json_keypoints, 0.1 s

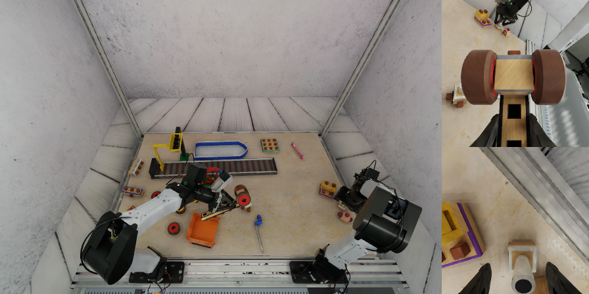R 267 -502 36, 22 -16 -96, -66 -75 -3, 56. L 198 16 182, -14 -92 -37, -83 -9 55, 31. Camera -125 54 880, 66 1 -75, 0 -100 -1
{"right": {"points": [240.6, -482.9, 151.7, 291.9, -472.9, 37.1, 241.1, -530.1, 35.0]}, "left": {"points": [215.5, 126.5, 226.1, 176.9, 14.0, 196.0, 219.5, 18.5, 167.9]}}

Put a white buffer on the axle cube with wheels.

{"right": {"points": [239.9, -485.3, 140.1, 288.4, -476.7, 24.1, 236.8, -534.0, 23.9]}, "left": {"points": [215.5, 126.5, 226.1, 189.9, 15.4, 187.4, 206.6, 17.1, 176.4]}}
